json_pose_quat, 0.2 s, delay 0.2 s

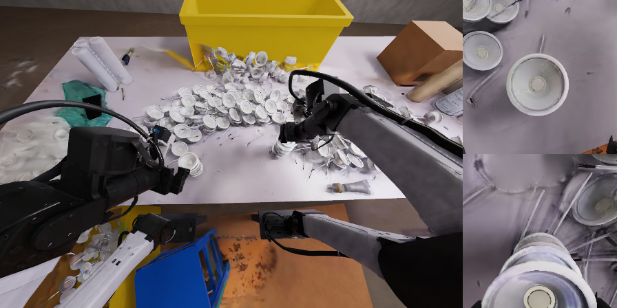R 305 -237 131, 31 -1 -95, -3 -100 0, 68. L 177 165 194, 51 -19 -84, -34 -94 0, 91. Camera 52 -1 557, 41 -2 -91, -3 -100 1
{"right": {"position": [0.305, -0.237, 0.131], "rotation": [0.001, 0.988, -0.013, 0.156], "gripper": 0.068}, "left": {"position": [0.177, 0.165, 0.194], "rotation": [0.050, 0.945, -0.165, 0.277], "gripper": 0.091}}

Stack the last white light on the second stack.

{"right": {"position": [0.305, -0.237, 0.125], "rotation": [0.005, 0.989, -0.014, 0.146], "gripper": 0.061}, "left": {"rotation": [0.050, 0.945, -0.166, 0.276]}}
